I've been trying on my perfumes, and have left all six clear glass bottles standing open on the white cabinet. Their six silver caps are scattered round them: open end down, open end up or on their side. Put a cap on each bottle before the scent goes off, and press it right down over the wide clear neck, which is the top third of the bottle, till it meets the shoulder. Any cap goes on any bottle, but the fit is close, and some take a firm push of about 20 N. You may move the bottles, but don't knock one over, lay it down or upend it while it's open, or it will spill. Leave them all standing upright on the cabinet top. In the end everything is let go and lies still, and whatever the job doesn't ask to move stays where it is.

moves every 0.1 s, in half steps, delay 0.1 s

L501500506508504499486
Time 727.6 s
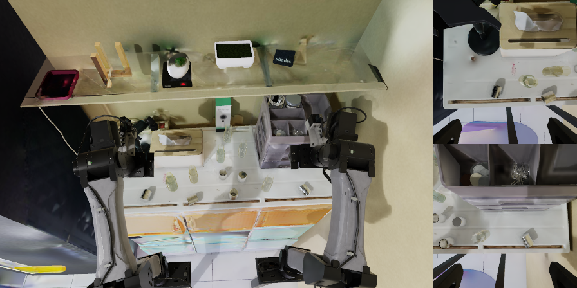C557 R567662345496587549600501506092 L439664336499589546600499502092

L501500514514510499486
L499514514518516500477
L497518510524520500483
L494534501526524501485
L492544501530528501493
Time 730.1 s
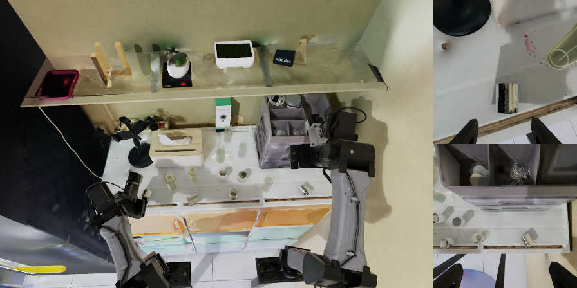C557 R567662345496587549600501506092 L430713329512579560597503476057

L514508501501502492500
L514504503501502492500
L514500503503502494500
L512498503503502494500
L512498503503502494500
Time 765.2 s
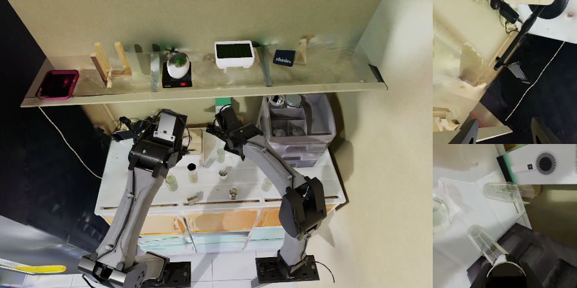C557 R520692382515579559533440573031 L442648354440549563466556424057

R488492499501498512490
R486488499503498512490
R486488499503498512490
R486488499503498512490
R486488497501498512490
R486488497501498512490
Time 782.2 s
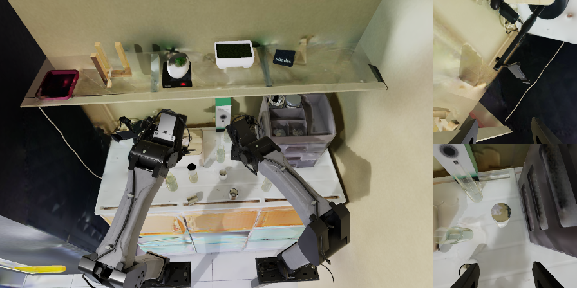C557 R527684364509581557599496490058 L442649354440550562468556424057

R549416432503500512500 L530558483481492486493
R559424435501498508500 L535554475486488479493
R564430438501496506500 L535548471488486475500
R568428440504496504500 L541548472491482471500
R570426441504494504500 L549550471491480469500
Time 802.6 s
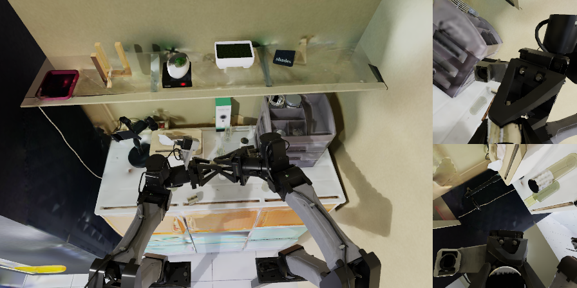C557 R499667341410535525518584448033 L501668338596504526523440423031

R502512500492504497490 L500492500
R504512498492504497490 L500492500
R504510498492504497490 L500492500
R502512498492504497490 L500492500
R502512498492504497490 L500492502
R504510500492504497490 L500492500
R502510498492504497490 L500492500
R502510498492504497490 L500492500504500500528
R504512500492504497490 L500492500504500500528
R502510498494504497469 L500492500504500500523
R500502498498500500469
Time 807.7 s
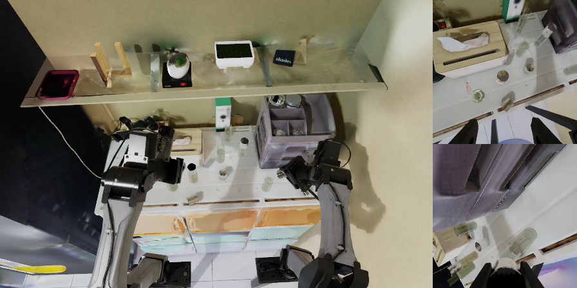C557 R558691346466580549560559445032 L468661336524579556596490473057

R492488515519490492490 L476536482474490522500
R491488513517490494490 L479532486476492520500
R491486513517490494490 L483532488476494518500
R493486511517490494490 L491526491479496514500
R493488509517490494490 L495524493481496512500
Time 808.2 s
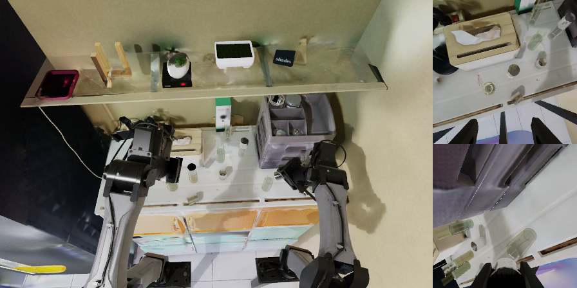C557 R556693346465580548562558448032 L465661335514584553597498478057

R495484510517492494490 L497526492483498508500
R497480510517494496490 L497528490483498506500
R501478512517494496490 L495530489483498506500
R501478512517496496490 L495530489483498506500
R501478512517496496490 L495530489483498506500
R501478512517496496490 L497530490481498506500
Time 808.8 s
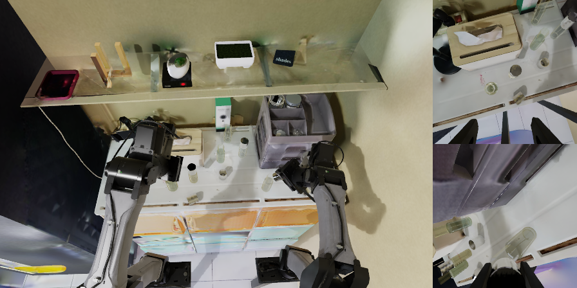C557 R556694346465581547564558449032 L465660336512584553598501478057

R501478512517496496490 L497530490482498504500
R501478512517496496490 L497526492485498505500
R501482512515496495490 L497520492488498503500
R501488510510496497490 L497518492490498503500
R499496506 L499518492490498503500
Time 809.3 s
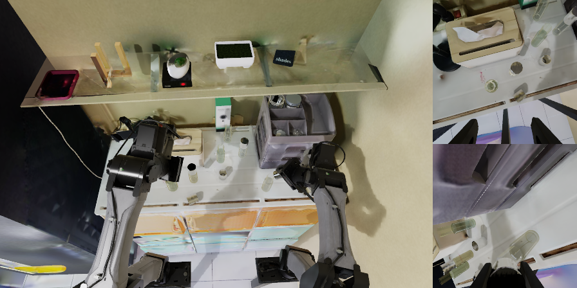C557 R556692347466579552565559453032 L465661335511586551598501478057

L499518492490498503500
L499518492490500503500
L499518492490500503500
L499518492490500503500
L497518492490500503500
L497518492490500503500
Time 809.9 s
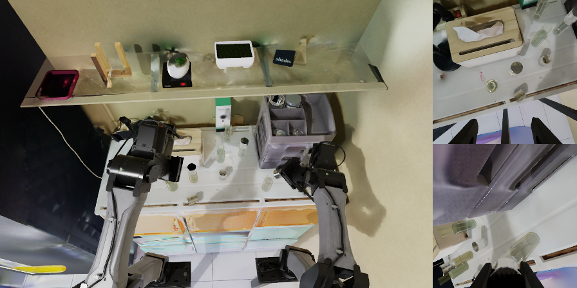C557 R556692347466578553566560454031 L465661335510586551598501478057

L499518492490500503500
R498504502 L499518492490500503500
R496510502498498502490 L499518492490500503500
R492510503 L497518492490500503500
R489510505500496502490 L497518492490500503500
R489512505 L499518494490500503500
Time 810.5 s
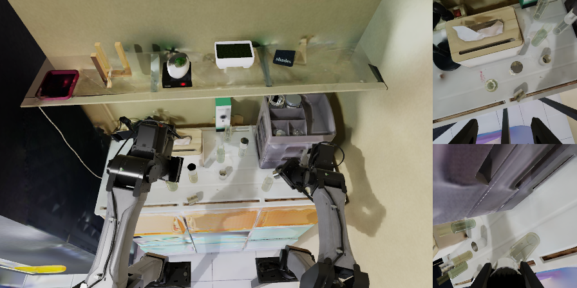C557 R555693348465578552567560455031 L465662335510586550598501478057

R489514505500496502490 L499516494492500503500
R490512503 L498516496492500503500
R488508503498496502490 L498516496492500503500
R490510501 L498516496492500503500
R492512501498498498490 L498516496492500503500
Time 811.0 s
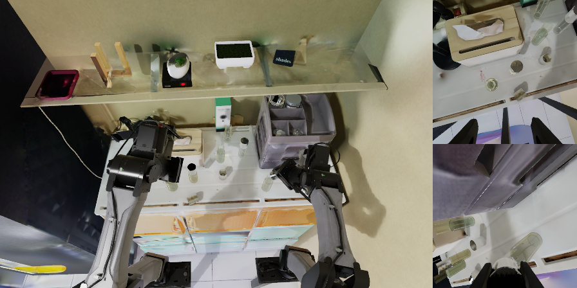C557 R553695348464578551568560457031 L464662335510586550598501479057

R496512502499498494490 L498516496492500501500
R496508500499496488490 L500514496492500501500
R498502500506490480490 L500510496494500501500
R500500500513482473490 L500510496
R500500498515472469490 L500506498
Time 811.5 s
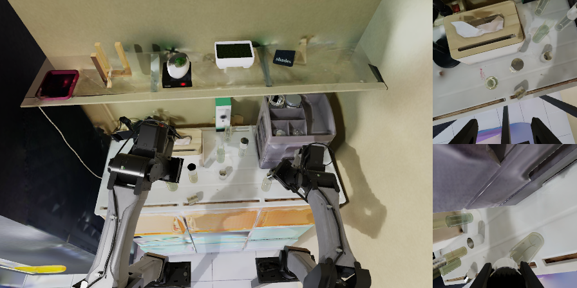C557 R550696347466579551575556464031 L464663335509587548598501479057

R498502498515464467490 L500506498
R498504500515460467490 L500506498
R498504500515460467490 L500506498
R500506498515458467490 L500506498
R500508496513458465490 L500506498
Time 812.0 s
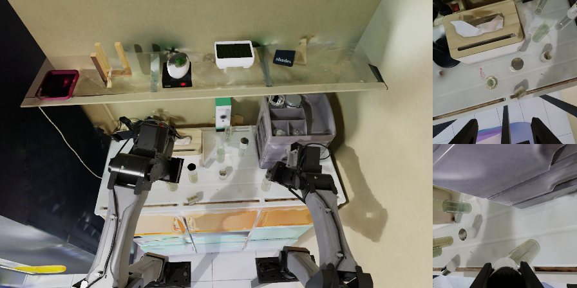C557 R548695347466578552588546488031 L464663335509587548598501478057

R500510496513458465490 L500506498
R499510494513458465490 L500506498
R501512494511460465490 L500506498
R501512492511460465490 L498504500
R501514492511460465490 L498504500
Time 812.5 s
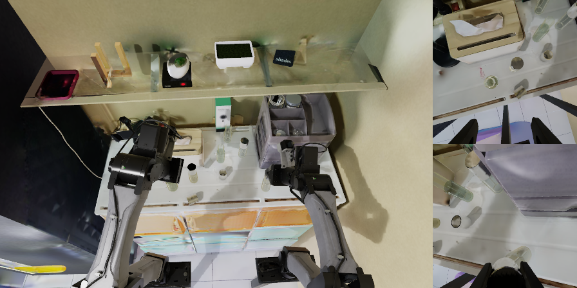C557 R546694347466578553594527521031 L464663334509588547598501478057

R501514492511460465490
R499512494511460465490
R496506496513458465490
R496510496511460467490
R499512494511462471490
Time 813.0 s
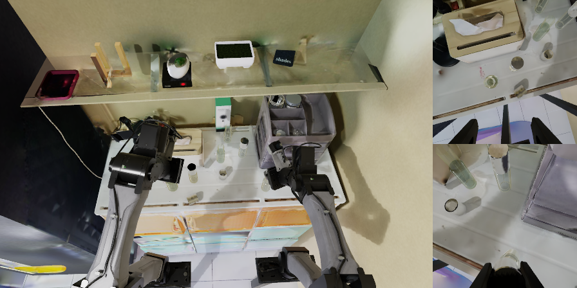C557 R545694347468578553588504547031 L464663334509588547598501478057

R500514496506474478490
R502514496504484484490
R506514501501494490490
R508514501499500494490
R510516503
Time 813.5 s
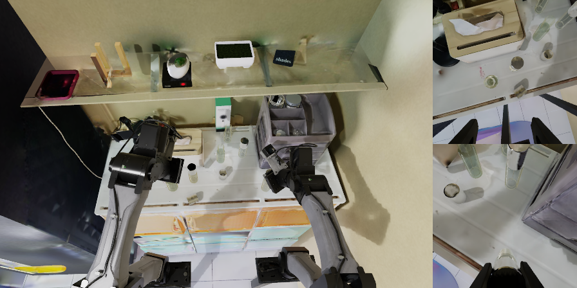C557 R545696346469580552582495557031 L464663334509588547598501478057

R508516503496504498490
R508514501496504500490
R506512501494504499490
R504508498496502500490
R502504498
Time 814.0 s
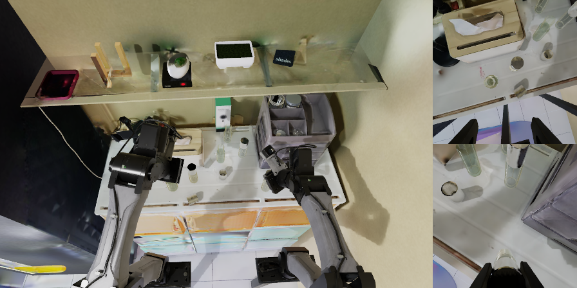C557 R545697346469580552582494557031 L464663334509588546598501478057

R504506498
R504506498
R504506498
R502506498
R504506498
R504506498
R502506498
R502506498
R504506498
R504506498
R502506498
R504506498
R504504498
R500514500491504507490
R496522502486508515490
R498526502486512519490
R500528504484514519490
R504528502486514517490
R504528502489512513490
R502528500491506509490
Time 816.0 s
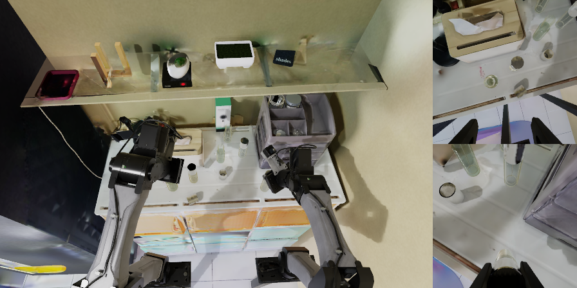C557 R545700347467580551584500554031 L464663334509588546598501478057

R500530498493502505490
R500526496493502505490
R503526494491502505490
R507540475480504502490
R510554459468506499490
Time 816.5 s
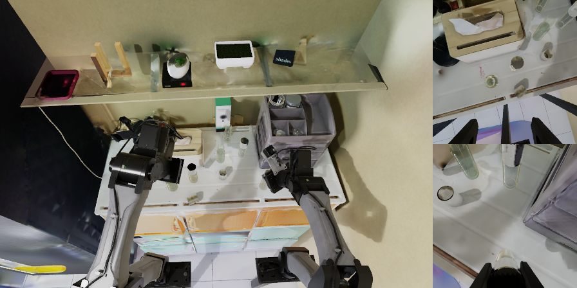C557 R545701348466578553584500554031 L464663334509588546598501478057

R511568449460508498490
R512582439454508498490
R511566451462508498490
R510550463470506499490
R510532475482506496490
R511514489494506495490
R511516487492506495490
R511518487490506495490
R511518489490506497490
R511518489490506497490
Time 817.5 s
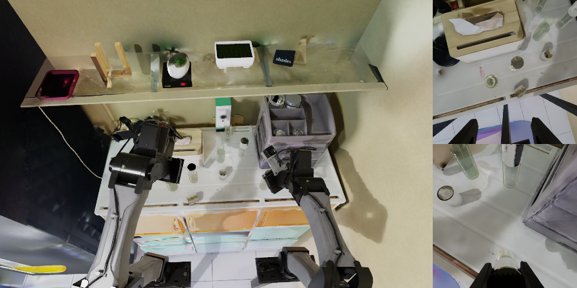C557 R545701348467578553584499554031 L464663334509588546598501478057

R511518489490506497490
R511518489490506497490
R511518489490506497490
R511518489490506497490
R509518489490506497490
R509518489490504497490
R507518489490504497490
R507516489490504497490
R507516489490504497490
R507516489490504497490
R507516489490504497490
R507518489490504497490
R507516489490504497490
R507516489490504497490
R498506498496500504490
R489496507501494508490
R492512495493496507490
R496526482483498504490
R497542470476498504490
R500556458468500501490
R502578438456502500490
R506598418444502497490
R506598416444502497490
R504592418446502499490
R506592418446502499490
R504592418446502499490
R504592418446502499490
R506592418446502499490
R506592418446502499490
R504590418446502499490
R504592418446502499490
R509610392432502495490
R509610392432502495490
R508608394432502495490
R508604396434502496490
R508604396434502496490
R508606396434502496490
R508604396434502496490
R508604396434502496490
R508604396434502496490
R508604396434502496490
R508604396434502496490
R508604396434502496490
R508604396434502496490
R508604396434502496490
R500500500500500500490
hold
R501510494
R501516492492500499490
R501518492492500499490
R490478503502490504490
R481440512511478509490
R479444510511466509490
R477448508511458509490
R477462506509450507490
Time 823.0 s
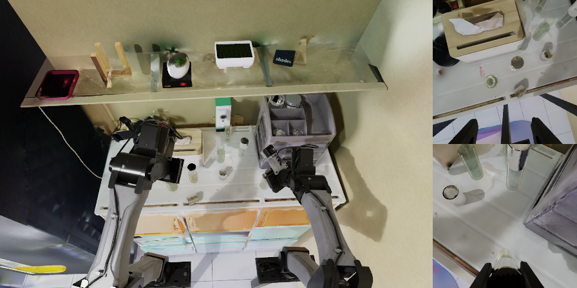C557 R545698348462577551579498562031 L464663334509588546598501478057

R476468502508444505490
R477468506508442505490
R479466506510442505490
R481468506510450505490
R483470506508456505490
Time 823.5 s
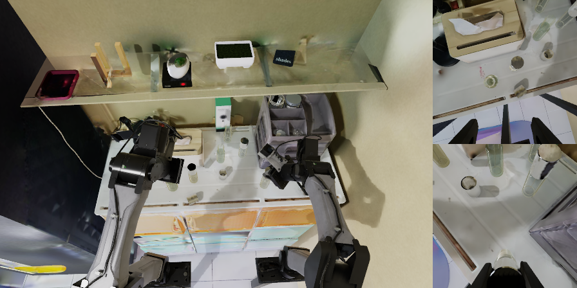C557 R544698349451579538558497582031 L464663334509588546598501478057

R485472507507466507490
R489472511507476509490
R489476507505484509490
R489478505503490508490
R492486501499494508490
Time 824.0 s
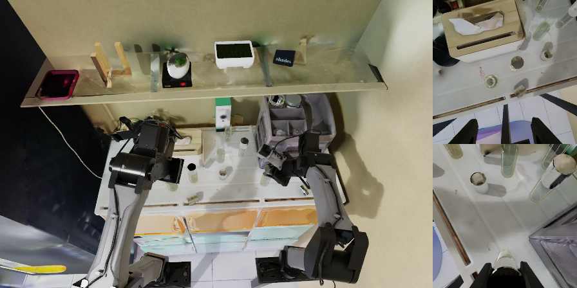C557 R544698350448579533547494588031 L464663334509588546598501478057

R492492499495496508490
R492496497493498507490
R493500493491498505490
R495504491491498505490
R495510489490498503490
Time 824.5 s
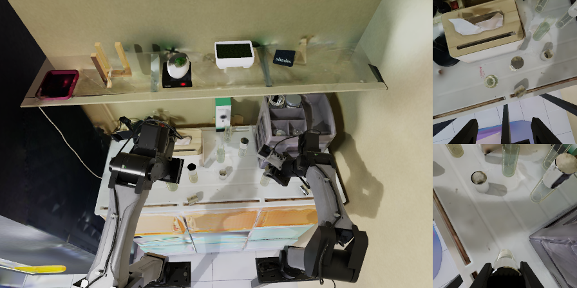C557 R544698350449579533547494588031 L464663334509588546598501478057

R495510487488500503490
R495510487488500503490
R495510487487500505490
R495508489489500505490
R495508489489500505490
R493508489489500505490
R495508489489500505490
R495508489489500505490
R495508489489500505490
R493508489489500505490
R495508489489500505490
R495506489489500505490
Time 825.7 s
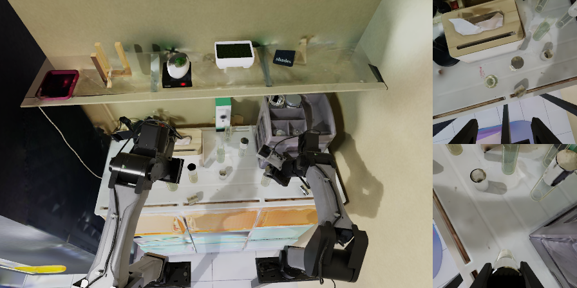C557 R545699350449580532547494588031 L464663334509588546598501478057

R495506489491500505490
R493504489491498505490
R493504491491498505490
R493502491491498505490
R495502491493500505490
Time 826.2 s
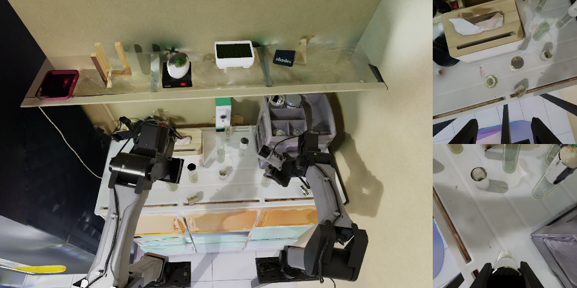C557 R545699350449581531547496588031 L464663334509588546598501478058

R495500493493500505490
R495498493495498506490
R493498493495498506490
R493498493495498506490
R493498493495498506490
R493498493495498506490
R493500493495498506490
R492506495495498508490
R492514499495496510490
R490514499495496512490
R492512501495496512490
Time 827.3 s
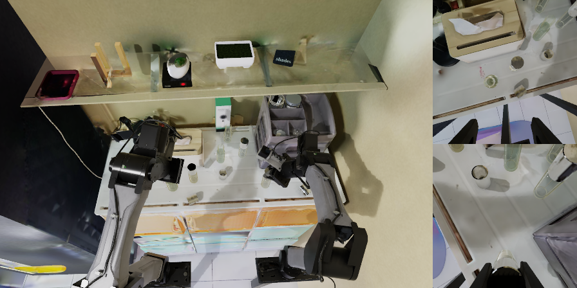C557 R545701349449581529546498589031 L464663334509588546598501478058

R492510499497498512490
R492512497495496510490
R492514497495498510490
R492514497495498508490
R500536476480500500490
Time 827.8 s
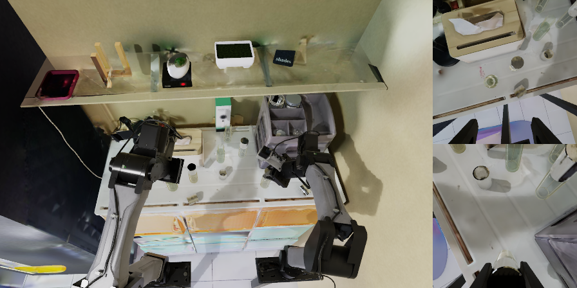C557 R544701349447580529546498589031 L464663334509588546598501478057

R508558455465502491490
R510556457467502491490
R516578439455504488490
R524600420441504482490
R524600420441504482490
R524592424446504481490
R524588424446504481490
R524588424448504481490
R524588424448504481490
R532608401434504475490
R532608401434504475490
R532606403434504475490
R536618383425502470490
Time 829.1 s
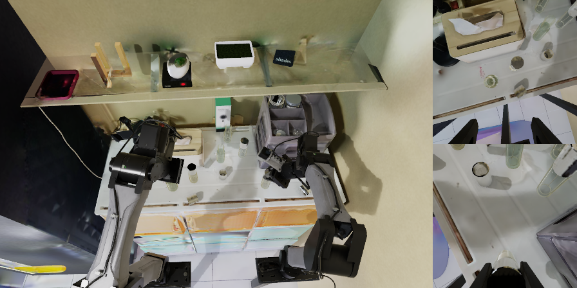C557 R545702349448581528546499589031 L464663334509588546598501478058

R536618383425502470490
R536618383425502470490
R536618383425502470490
R536618383425502470490
R536618383425502470490
R536618383425502470490
R536618383425502470490
R536618383425502470490
R536616383425502470490
R536616383425502470490
R536618383424502472490
R536616383424502472490
R536618383425504470490
R500500500500500500490
hold
R500504502
R500508502494500497490
R500508502494500497527 L507512509500508504500
R500510500494500497527 L512524517497516506500
R498478504502498502523 L516526520497522510494
R489440505511496511500 L522520522499528510494
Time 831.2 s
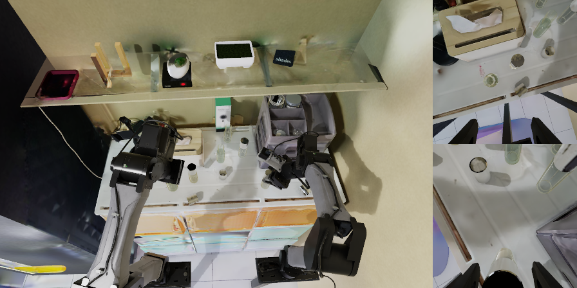C557 R546704349450582527547499588057 L465666335509590543597503475056

R483410506519492516500 L524512520503530510500
R490400499519492516500 L528516521503538514500
R497404486515494514500 L534522521500544516500
R507406475509498513500 L536528524498550520500
R509402469505498511500 L534530525498550522500
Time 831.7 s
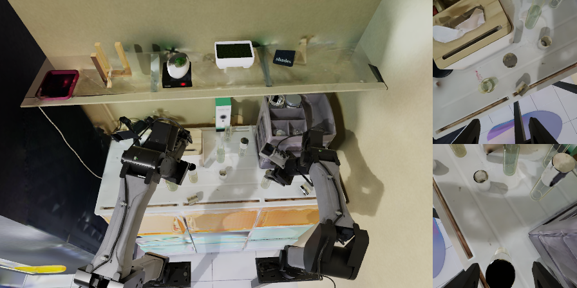C557 R547694349448580531546496589057 L469670337510592538588510454053

R520406476504504504500 L535518528504550520500
R530416481502508496500 L537506532508552521500
R537442492507512495500 L537506530506552519500
R542466500513514493500 L537510532506552521500
R538494498513514495500 L537512532506552521500
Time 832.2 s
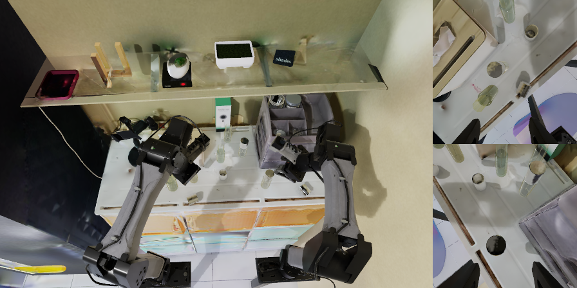C557 R554684348452581535551494586057 L475675339510594532570516431053

R531510495515512495500 L537514530506552521500
R515504495518508500500 L535514530506552521500
R503484506526504503500 L535514530506552521500
R501468514528502503500 L535514528504552520500
R498468516524500504500 L535516528504552520500
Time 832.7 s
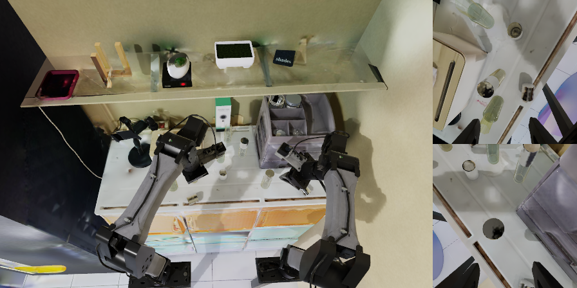C557 R558687344457581541557489581057 L482682343508596526539521410053

R495478512514498505500 L535518528504552520500
R491488505505498507500 L536520526504552520500
R491490505503496506500 L536520526502554518500
R491488505503496506500 L535520528502554518500
R491488505503498506500 L535522528502554518500
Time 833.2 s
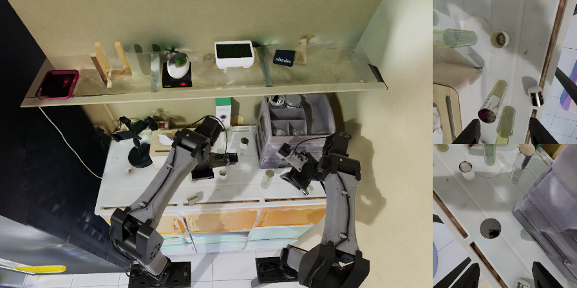C557 R558687345458580542558488581057 L489688346504598521507521402053

R491488505503498506500 L536524526502554520500
R491488505503496506500 L536524524502554520500
R491488505503498506500 L536524526502554520500
R491488505505498507500 L534524525500554520500
R491488505505498507500 L534526525500554520500
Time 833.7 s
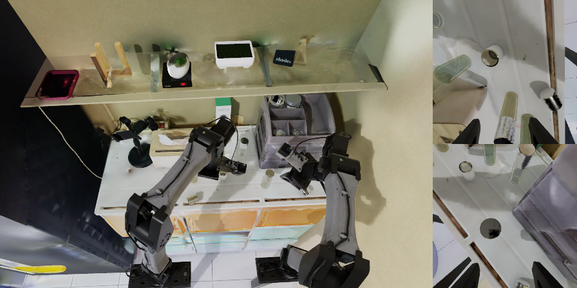C557 R558687345458580542558488581057 L495694350500598518473517405053

R491488505503498506500 L532528525500554520500
R491488505503496506500 L532528523498554520500
R491488505503496506500 L530528521496554520500
R491488505503498506500 L526530521494556522500
R491488505503498506500 L522532518494552522500
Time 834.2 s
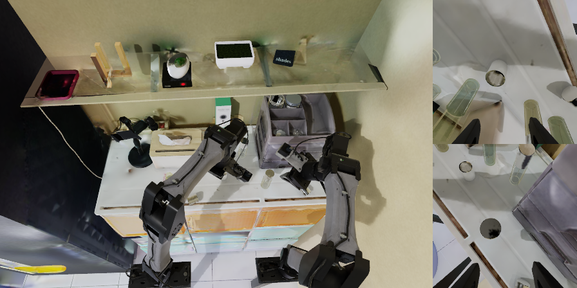C557 R558687345458580542558488581057 L502700354496598517443512419053

R491488505503498506500 L520532518494550522500
R491488505503498506500 L513522511494536516500
R491488505503498506500 L509520511495526514500
R491488505503498506500 L505520511497518510500
R493490505503498506500 L505522511497516510500
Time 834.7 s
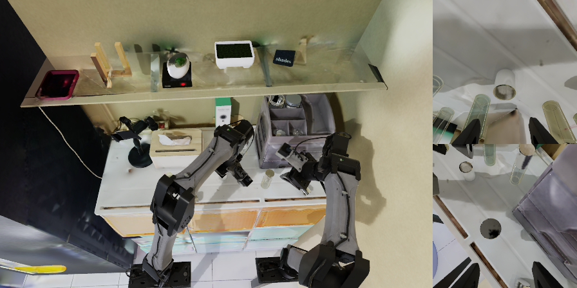C557 R558687345457580542558488581057 L505705357492598516427505432053

R496490504504498504500 L503520506497512508500
R498492504 L502520504495506508500
R498492504 L500522500495504508500
R498492504 L500524500495502508500
R500492504 L500522498495502508500
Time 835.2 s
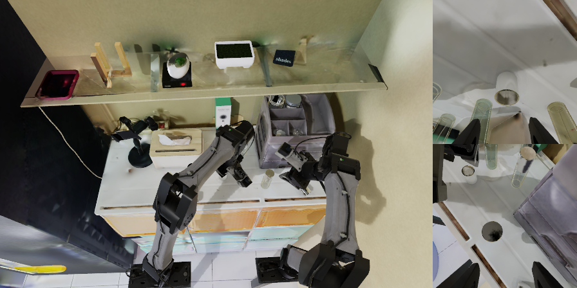C557 R558686345456579542557489581057 L505708358491598515425503434053

R500492504 L498524496495500508500
R500492504 L497526494493500507500
R500492504 L495524493493500507500
R500492502 L495524491493500509500
R500492504 L495522491493500507500
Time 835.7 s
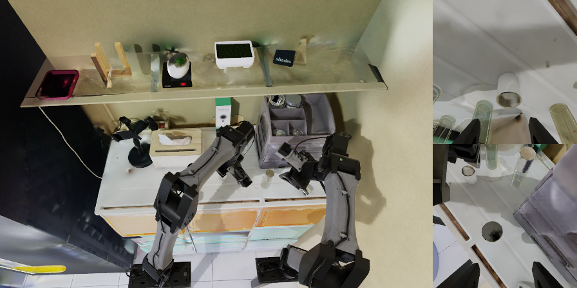C557 R557686345456579542557489581057 L506708359491598515425503434053

R500492504 L495520491493500507500
R500492502 L495520491493500507500
R500492502 L495520491493500507500
R500494502 L495520491493500507500
R500494502 L495520491493500507500
R500494502 L495520491493500507500
R500494502 L495516491495500508500
R500494502 L495510491495500506500
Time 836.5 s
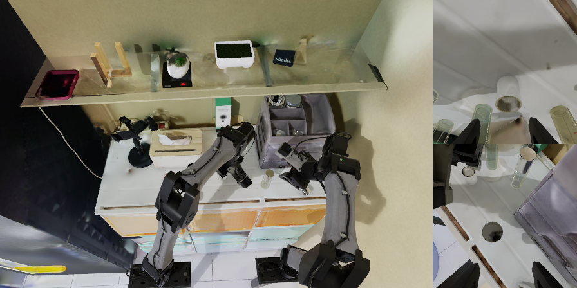C557 R557686345455579542557489581057 L506710359489598514425501434053

R500494504 L495502491
R500494502 L493502493
R500494502 L493502493
R502494502 L493502493
R502494502 L493502493
R502494502 L493500493
R502494502 L493502493
R502494502 L493500493
L495500493
L495500493
